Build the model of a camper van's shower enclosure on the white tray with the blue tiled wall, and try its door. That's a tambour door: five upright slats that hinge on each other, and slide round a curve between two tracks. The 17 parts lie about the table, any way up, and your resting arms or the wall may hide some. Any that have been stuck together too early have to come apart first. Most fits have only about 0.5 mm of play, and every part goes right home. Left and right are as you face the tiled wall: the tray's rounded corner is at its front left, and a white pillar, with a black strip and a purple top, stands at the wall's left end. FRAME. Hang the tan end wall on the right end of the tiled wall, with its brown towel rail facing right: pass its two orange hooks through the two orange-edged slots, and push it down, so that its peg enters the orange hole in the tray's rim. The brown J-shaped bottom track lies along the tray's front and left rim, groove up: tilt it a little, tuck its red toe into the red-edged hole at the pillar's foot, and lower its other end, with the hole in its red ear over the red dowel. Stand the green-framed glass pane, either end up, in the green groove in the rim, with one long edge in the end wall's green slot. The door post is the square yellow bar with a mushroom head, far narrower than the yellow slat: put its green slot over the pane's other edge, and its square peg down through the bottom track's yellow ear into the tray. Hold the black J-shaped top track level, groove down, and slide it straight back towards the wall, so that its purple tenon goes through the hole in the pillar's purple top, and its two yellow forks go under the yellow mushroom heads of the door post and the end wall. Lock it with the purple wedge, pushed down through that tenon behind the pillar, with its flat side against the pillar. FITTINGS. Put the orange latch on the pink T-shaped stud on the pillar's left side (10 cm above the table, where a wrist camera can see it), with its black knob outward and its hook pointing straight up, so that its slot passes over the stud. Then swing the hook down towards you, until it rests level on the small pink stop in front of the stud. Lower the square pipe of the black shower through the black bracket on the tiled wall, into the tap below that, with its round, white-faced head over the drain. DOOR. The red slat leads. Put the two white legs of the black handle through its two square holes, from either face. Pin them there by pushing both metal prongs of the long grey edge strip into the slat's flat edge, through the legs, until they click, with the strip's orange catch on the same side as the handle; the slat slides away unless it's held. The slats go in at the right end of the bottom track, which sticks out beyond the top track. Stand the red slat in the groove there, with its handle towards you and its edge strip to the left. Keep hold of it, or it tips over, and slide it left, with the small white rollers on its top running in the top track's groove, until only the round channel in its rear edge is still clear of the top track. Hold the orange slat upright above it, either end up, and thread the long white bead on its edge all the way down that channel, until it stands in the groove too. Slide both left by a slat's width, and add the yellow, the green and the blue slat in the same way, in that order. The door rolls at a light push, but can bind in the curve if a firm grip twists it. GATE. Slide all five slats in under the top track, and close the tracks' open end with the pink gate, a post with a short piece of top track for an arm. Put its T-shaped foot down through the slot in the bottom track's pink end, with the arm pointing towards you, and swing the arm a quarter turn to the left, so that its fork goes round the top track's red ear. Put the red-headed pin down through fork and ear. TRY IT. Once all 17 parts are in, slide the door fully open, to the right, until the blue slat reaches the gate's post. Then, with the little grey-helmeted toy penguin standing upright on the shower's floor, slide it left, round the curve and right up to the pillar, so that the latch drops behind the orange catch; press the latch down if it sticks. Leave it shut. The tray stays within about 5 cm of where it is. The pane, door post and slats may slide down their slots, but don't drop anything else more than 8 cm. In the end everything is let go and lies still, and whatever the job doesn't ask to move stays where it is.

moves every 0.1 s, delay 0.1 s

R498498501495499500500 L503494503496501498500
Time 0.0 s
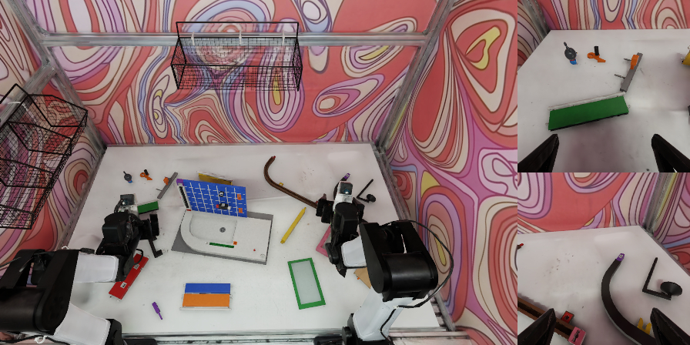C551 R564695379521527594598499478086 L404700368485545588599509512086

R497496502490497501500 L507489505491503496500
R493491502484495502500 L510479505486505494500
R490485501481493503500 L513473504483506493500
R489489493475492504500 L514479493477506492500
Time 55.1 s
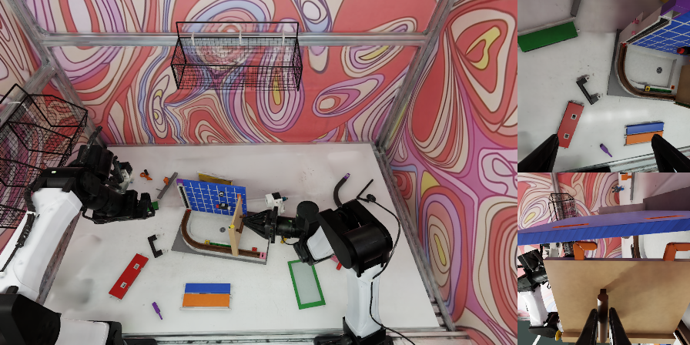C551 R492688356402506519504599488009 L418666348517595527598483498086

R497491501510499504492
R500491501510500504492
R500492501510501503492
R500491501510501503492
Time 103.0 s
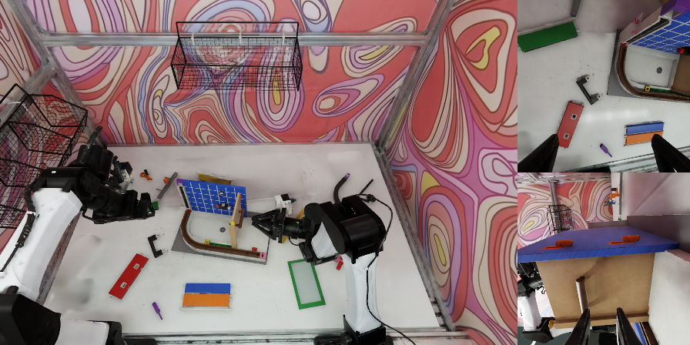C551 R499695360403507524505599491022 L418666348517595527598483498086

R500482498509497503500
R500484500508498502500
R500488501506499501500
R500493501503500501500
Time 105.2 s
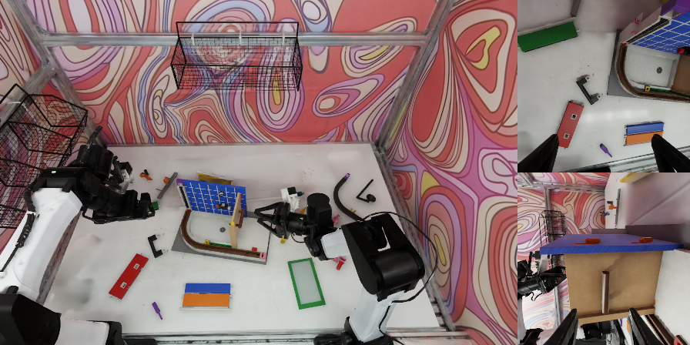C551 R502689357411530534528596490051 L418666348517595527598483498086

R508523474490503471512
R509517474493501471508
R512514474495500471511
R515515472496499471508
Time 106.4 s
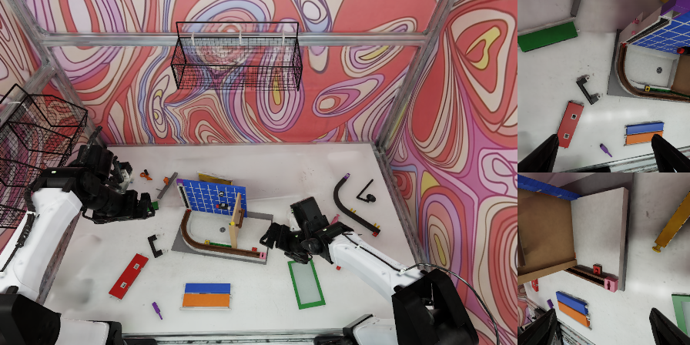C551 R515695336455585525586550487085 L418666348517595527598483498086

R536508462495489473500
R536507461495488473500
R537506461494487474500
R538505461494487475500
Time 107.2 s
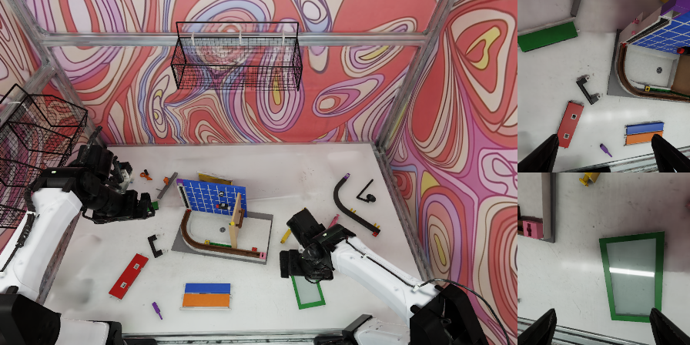C551 R529698321487599512599513502085 L418666348517595527598483498086

R522506478495491487500
R519507479495492489500
R518508479495493490500
R517509479495494491500
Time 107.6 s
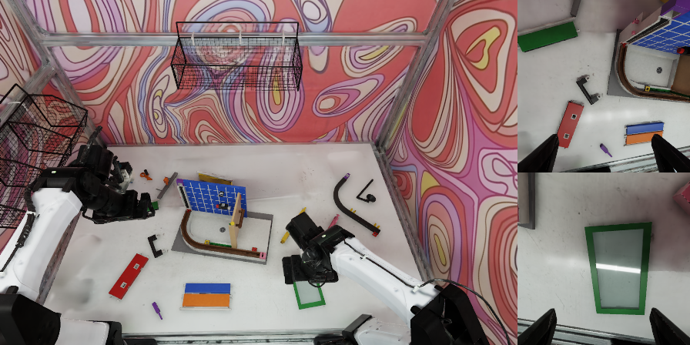C551 R532700318494599510600505508085 L418666348517595527598483498086

R517508480495494491500
R516508481495494491500
R516507481495494491500
R514506483495495492500
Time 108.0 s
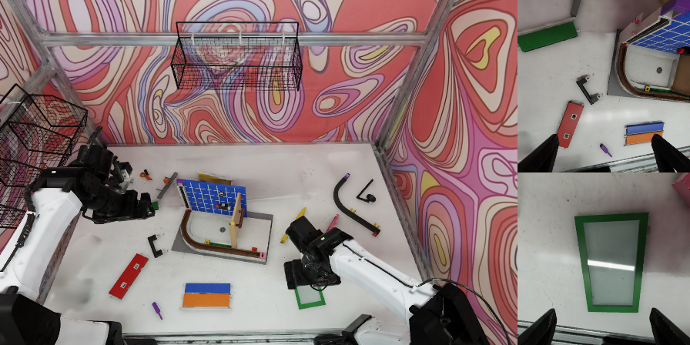C551 R533701317497600509599502510085 L418666348517595527598483498086

R513505484495496493500
R511504485496497494500
R511504485496497495500
R510504485495497495500
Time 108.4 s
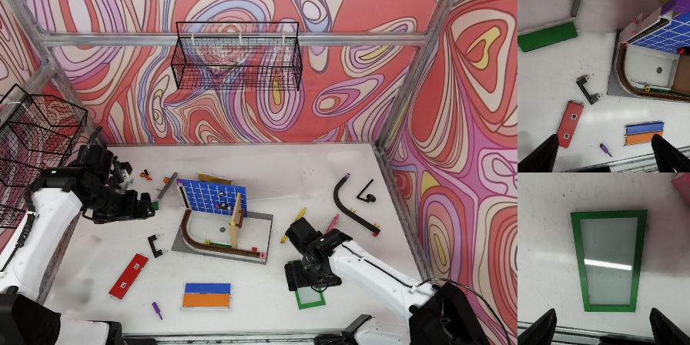C551 R534702316499600509599500511085 L418666348517595527598483498086

R510503486496497495500
R508501489497498496500
R506500492498498497500
R504499496
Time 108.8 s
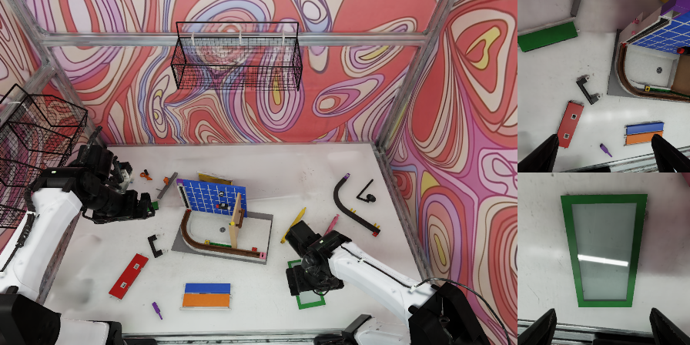C551 R535703313502600505599497513085 L418666348517595527598483498086

R502499498
hold
hold
hold
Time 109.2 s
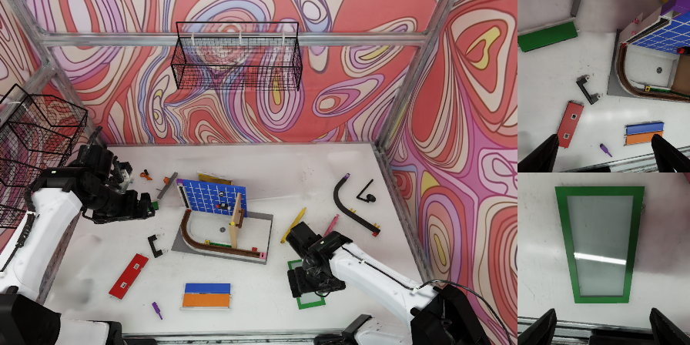C551 R536702313503600505599496514085 L418666348517595527598483498086

hold
R499510501499500501500
R499519502
R498524503
R496524505499501502500
R493520508501501503500
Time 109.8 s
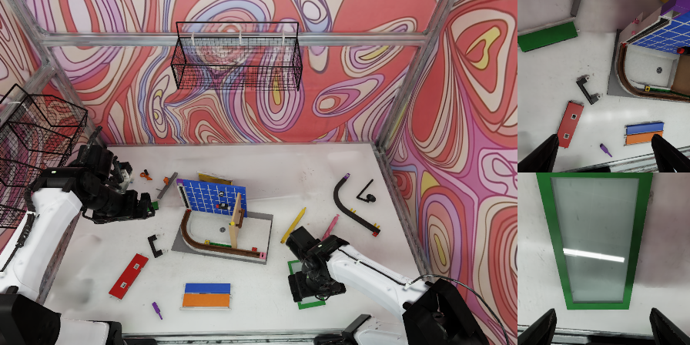C551 R537709311505600502599494516085 L418666348517595527598483498086

R493518509502501503500
R494514508502501503500
R494510507502501503500
R495507506501501503500
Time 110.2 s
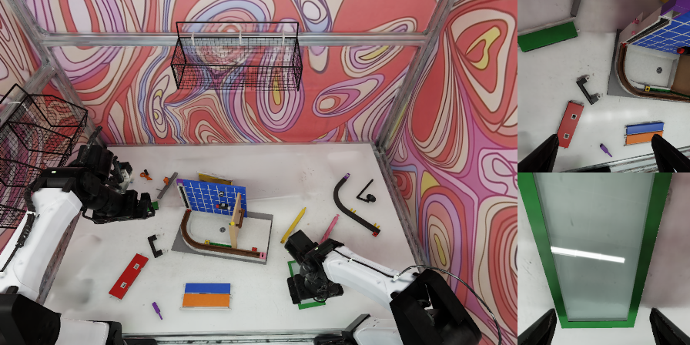C551 R537712312505600502599494516085 L418666348517595527598483498086

R496507505501501503500
R496507505501502503500
R496507505501502503500
R496507505501502502460
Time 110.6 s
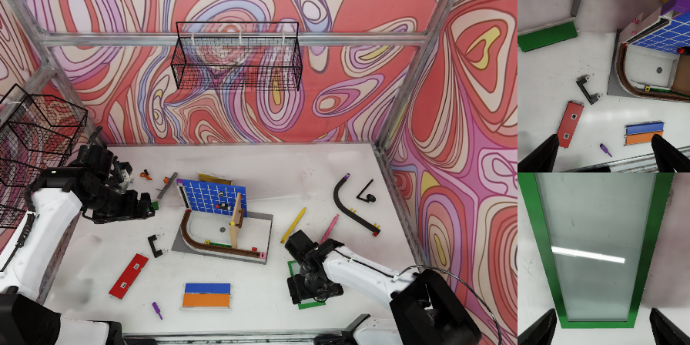C551 R537712312505600502599495516085 L418666348517595527598483498086

R496507505501502502460
R498507505501502501460
R499504502500502501460
R500504501499502500462
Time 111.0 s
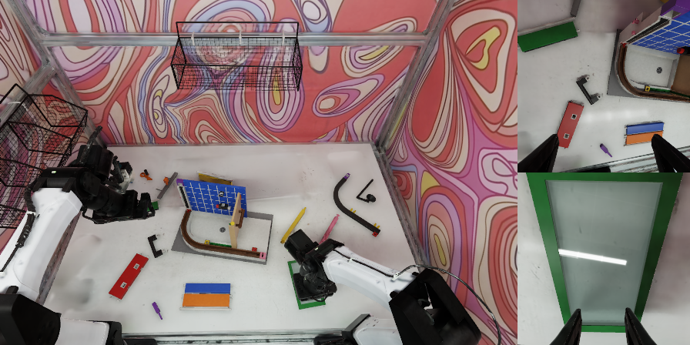C551 R536713313503600504599497516017 L418666348517595527598483498086

R501504500499502500483
R501504499
R501504498
R501504498
R502498498
R502491498
R501480499
R500469500
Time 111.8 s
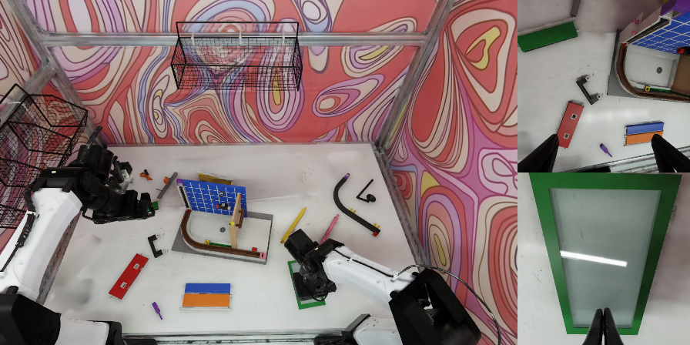C551 R536711313503600503599496516000 L418666348517595527598483498086

R499471502
R499479501
R502490498
R501493498
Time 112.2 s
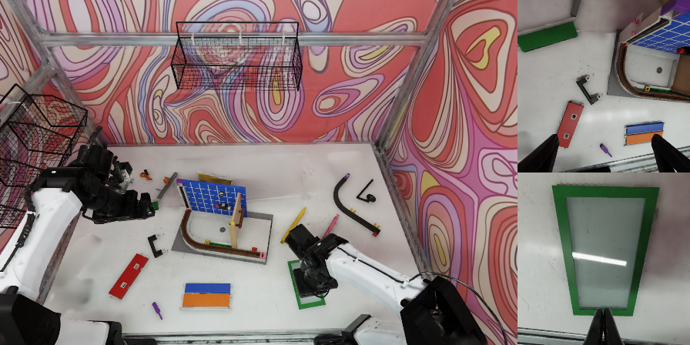C551 R536707313503600503599497516000 L418666348517595527598483498086

R499493501
R499493502
R498493502
R498494502
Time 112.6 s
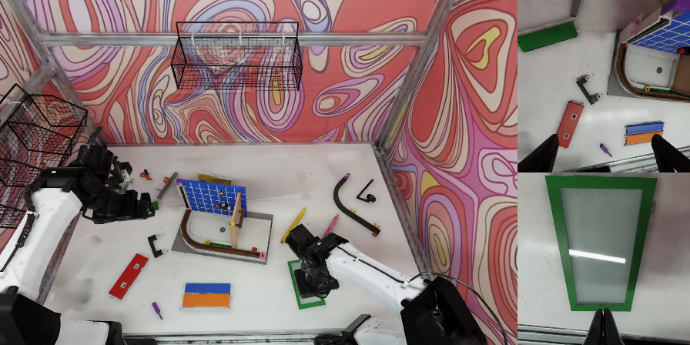C551 R536706313503600503599496516000 L418666348517595527598483498086

R498496501
hold
hold
hold
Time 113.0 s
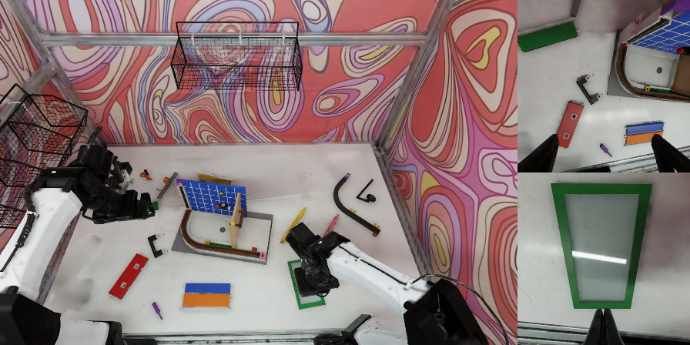C551 R536705313503600503599497515007 L418666348517595527598483498086

hold
R500500501500499500540
R500500501500500500540
R500500501500500500540
R500501500500499500540
R500501500500499500540
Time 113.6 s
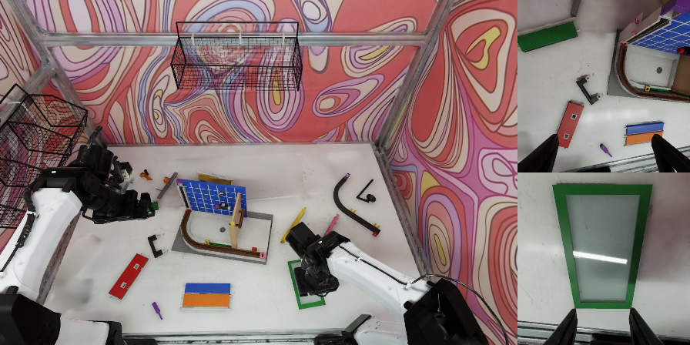C551 R536705313502600503599497515065 L418666348517595527598483498086

R500501500500500500521
R500501500500500500505
hold
hold
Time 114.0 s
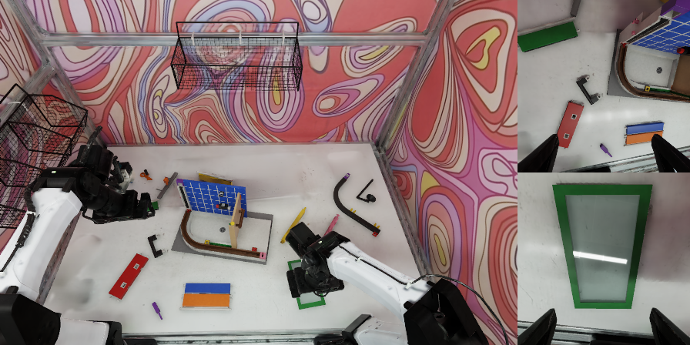C551 R536704313502600504599497514085 L418666348517595527598483498086

hold
R501495492
R502489485
R503489485
R503493488
R503499492
R502500494
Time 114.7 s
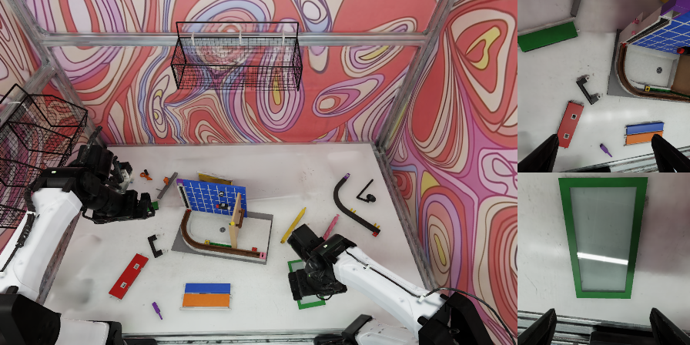C551 R536702311501600505599498514085 L418666348517595527598483498086

R501500495
R501501495
R500501497
R500500498
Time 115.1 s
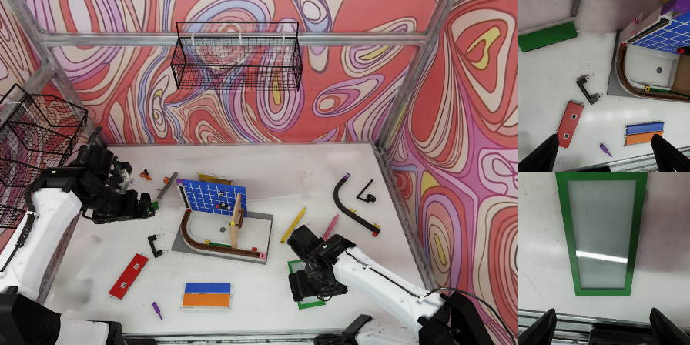C551 R536702310502600504599498514085 L418666348517595527598483498086

hold
hold
hold
hold
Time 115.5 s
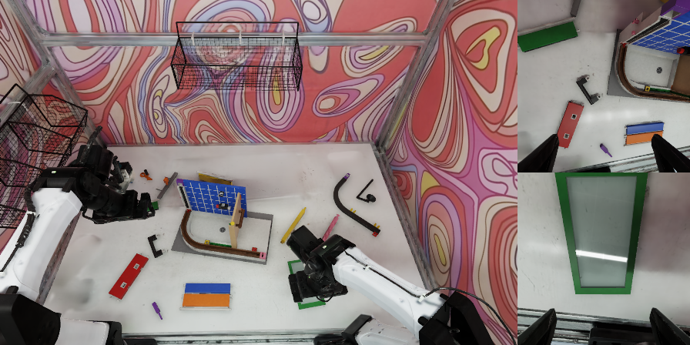C551 R536702310502600503599497514085 L418666348517595527598483498086

hold
R500510500
R500519499500499499500
R500526499
R499527501
R497522505503500501500
R496519507504500502500
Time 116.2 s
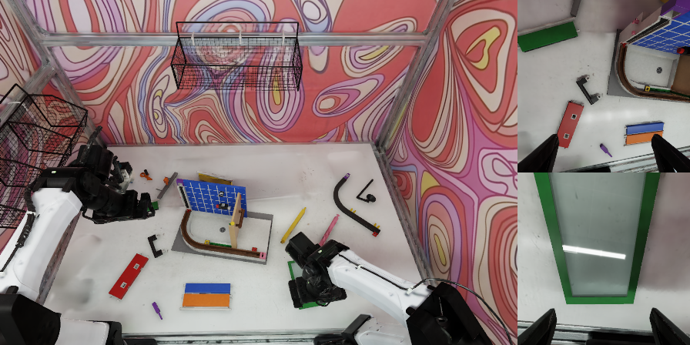C551 R537710308505600500599495515085 L418666348517595527598483498086

R496515507504500502500
R498512506503500502500
R498508505503500501500
R499505504
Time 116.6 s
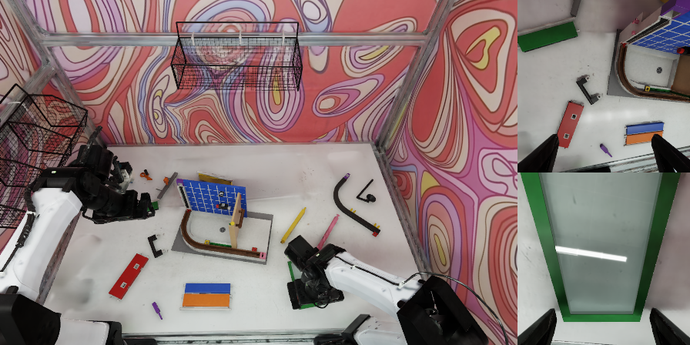C551 R536713309503600502599496515085 L418666348517595527598483498086

R500503503
R501503502
R501503501501500500460
R501503501501500500460
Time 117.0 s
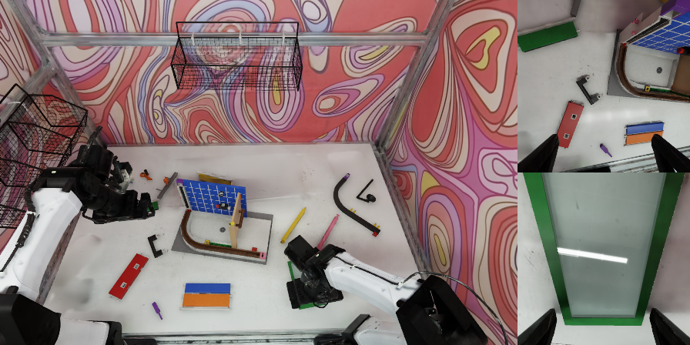C551 R536713309503600502599497515078 L418666348517595527598483498086

R501503501501500500460
R501503501501500500460
R502503500501500499460
R502496500
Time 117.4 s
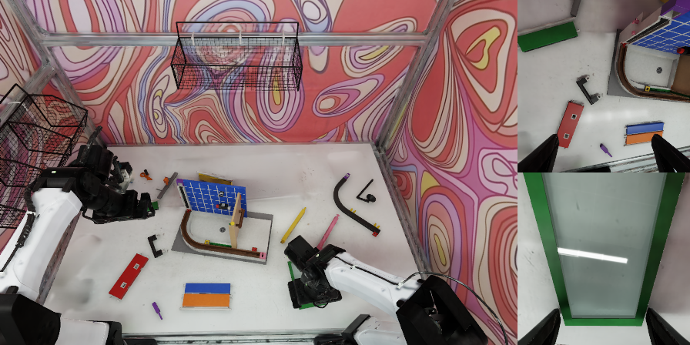C551 R536713309503600503599496515078 L418666348517595527598483498086

R502490500
R502479500
R501468501
R499471502
R500480502
R502491498
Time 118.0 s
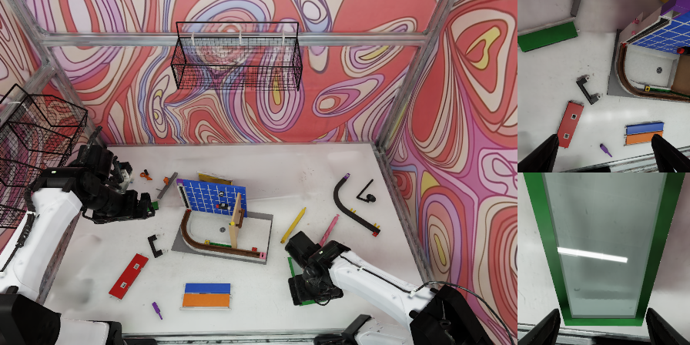C551 R536707309502600504599497515078 L418666348517595527598483498086

R502493499
R501493501
R500493502
R499494503
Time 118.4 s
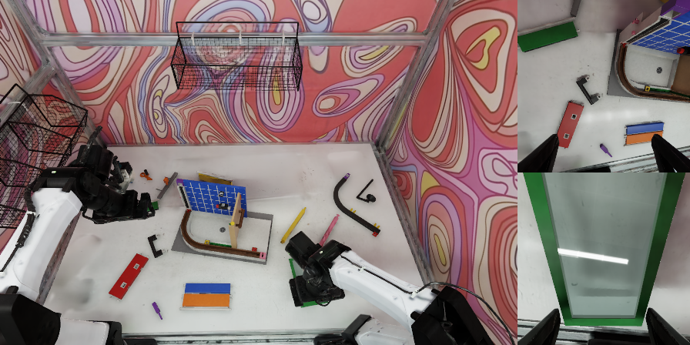C551 R537706308504600503599496515078 L418666348517595527598483498086

R498495503
R499497502
hold
hold
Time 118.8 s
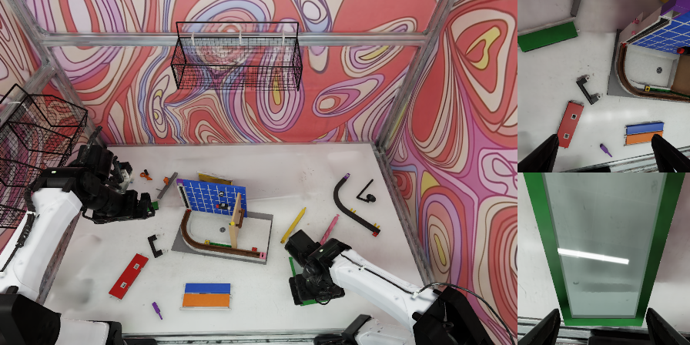C551 R536705309504600503599496515078 L418666348517595527598483498086

hold
hold
R494494510505499502490 L508498502501504498494
R488488519510497502490 L517496505501508495494
R481481529515496503490 L527494507502513492488
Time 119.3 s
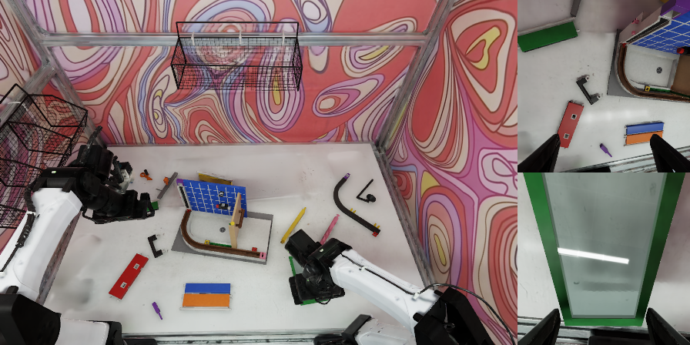C551 R535703311503600508599496517078 L419666348519594527598481496079

R477478535519495504490 L534491510502516489491
R482482530517497503490 L531492509502515490500
R481481532518498503490 L532490508503515489491
R480478534520498503490 L534490507503516489492
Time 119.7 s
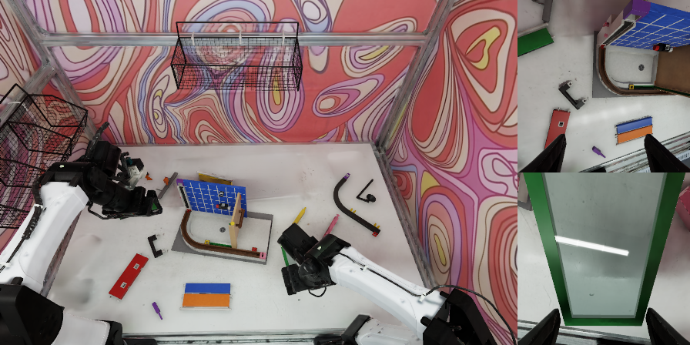C551 R530697318500597523598495521078 L427664350531592524595473483066

R480479532518499504490 L532490507503515490500
R478476535520500505490 L533489508504516489491
R477473536521500505490 L534489508504517488491
R478475533519500505490 L532489508504515489495
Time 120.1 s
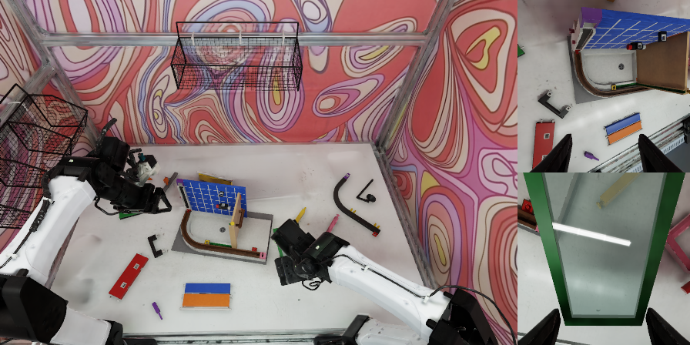C551 R524690325496592539597494522078 L436663352542588521589465471056

R477472535521501505490 L534488508505516488491
R477471536521502505490 L535488508505516488491
R478473533520502505490 L532488507505515489495
R476469535521503507490 L534487508505516488491
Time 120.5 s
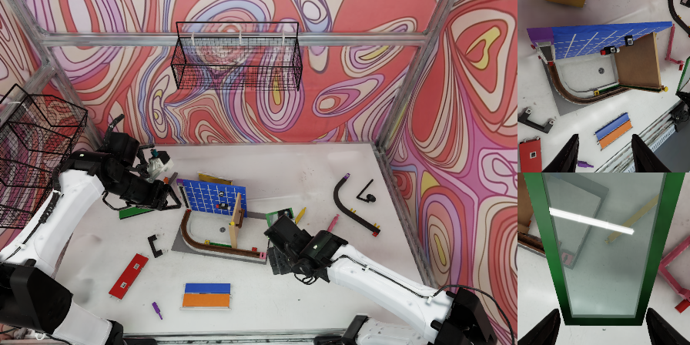C551 R519683332493584553597494522078 L444661354552584517581458459045

R475466535522503507490 L535487507506516487491
R477469533520504507490 L532487507505515488495
R476465534521504508490 L534487506506515487491
R476463534522505509490 L536486507506516486491
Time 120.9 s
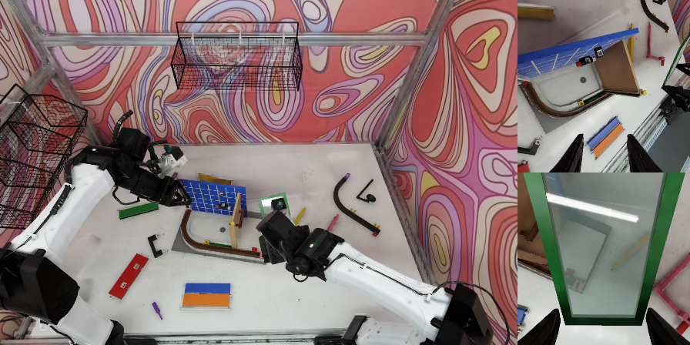C551 R514675338491575566598494519078 L452659356562578512571452448033

R477465531520505509490 L533487505506515487495
R475461531522506510490 L534486505506516486491
R475458532522507511490 L535485505507516485491
R478461528520507510490 L532486505506514486495
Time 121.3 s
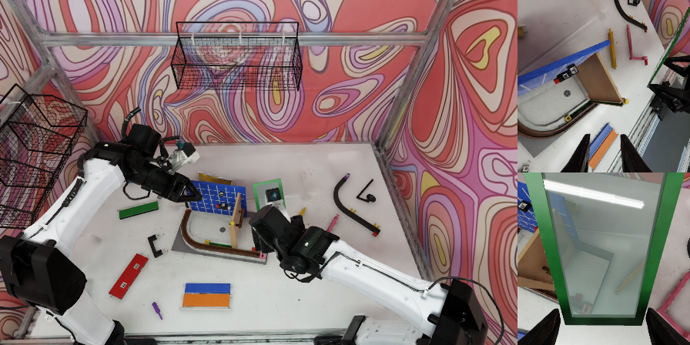C551 R509669343490564576599496516078 L460657358569572507560448439022

R484470522515506509490 L536486504507516485500
R490480516511504507490 L539484504508517484500
R493487512508503505490 L543483505509518482500
R494490510506502505490 L541484504509517482500
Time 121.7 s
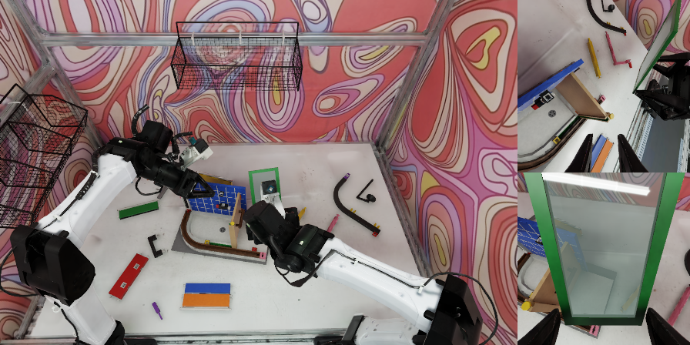C551 R506663346490557582599499513078 L471654359579562500542445428022

R494491509505502504490 L533486503508515485500
R494492508505501504490 L528487502507512487500
R495493507505501504490 L525488501507510488500
R496494506504501503490 L523490500506509489500
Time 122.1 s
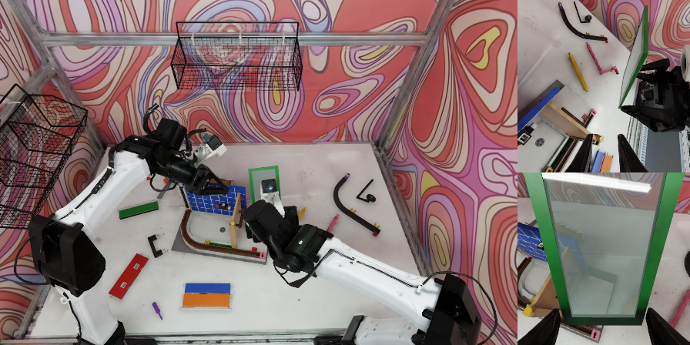C551 R505662347489554584599501512078 L479652360584554495530446421022

R497496504502501502490 L520493501505508490500
R499500501 L518495501504507492500
L516496502503507493500
L516495501503507493500
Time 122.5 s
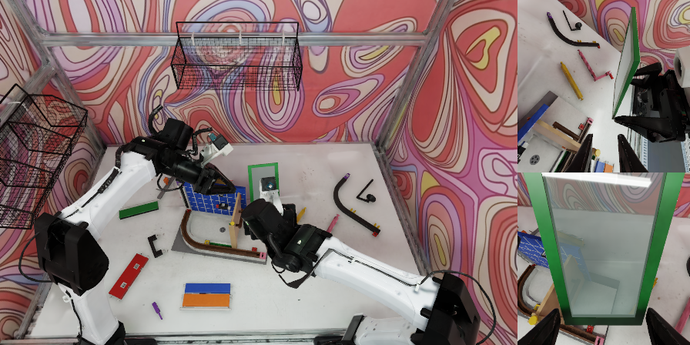C551 R505662348489552585599502511078 L482652360586551493525446419022

L516494501504507492500
L514494500503506493500
L511494500503505494500
L508495500502504495500
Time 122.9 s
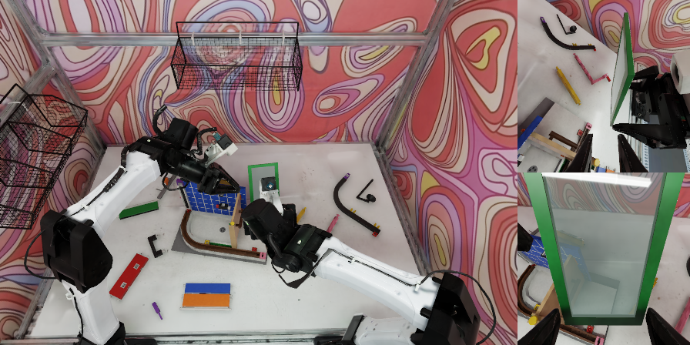C551 R505662348489552585599502511078 L485652360587549491521447418022

L506496501502503495500
L506496501502503496500
L506496500502503496500
L505497500501503497500
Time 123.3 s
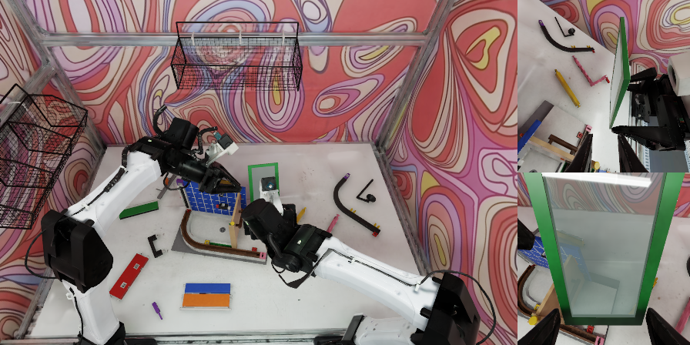C551 R505662348489552585599502511078 L485651360588547490519447417022

L504498500501502498500
L502498500
hold
hold
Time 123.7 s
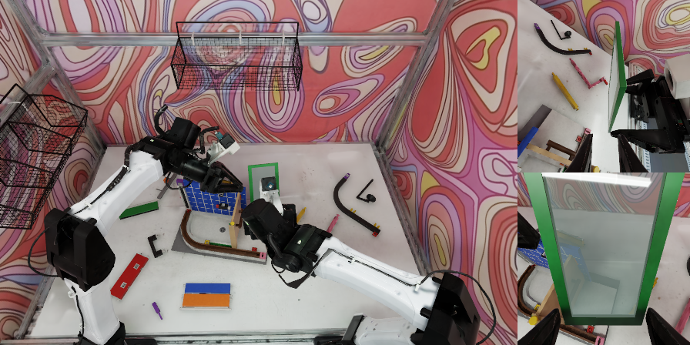C551 R505662348489552585599502511078 L487651360588546489517448416022

hold
L507500497501500499500
L513501495502501499500
L512502495
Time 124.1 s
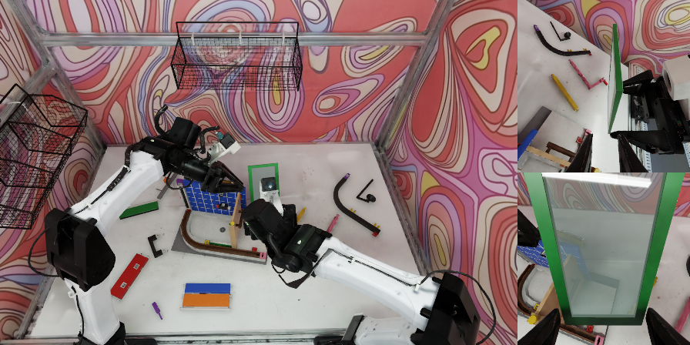C551 R505662348490553584599502511078 L488650360589545489515449415022

L511505495
L508506498
L507507498
L505507500499497501500
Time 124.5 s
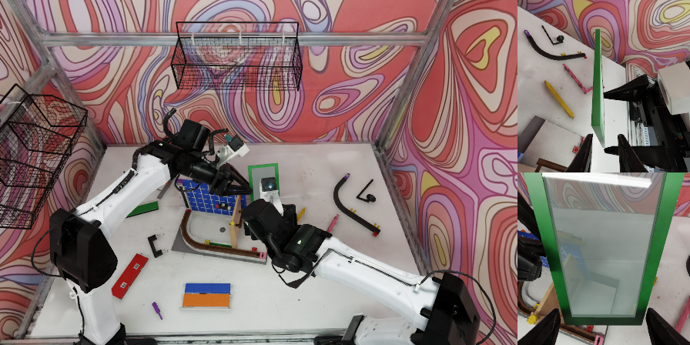C551 R505662348490553584599502511078 L493651358589543487512450414022

L505508500499497502500
L505509499499497502500
L503506500499497502500
L502508501499497503500
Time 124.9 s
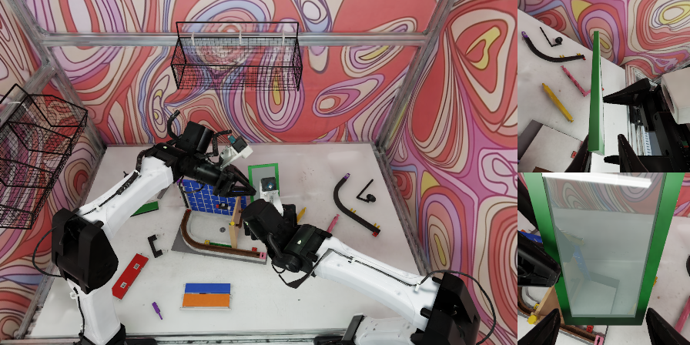C551 R505662348490553584599502511078 L495652358590543487511450414022

L501507502499497503500
L500507502499497503500
L499507502499496503500
L498508503499496503500
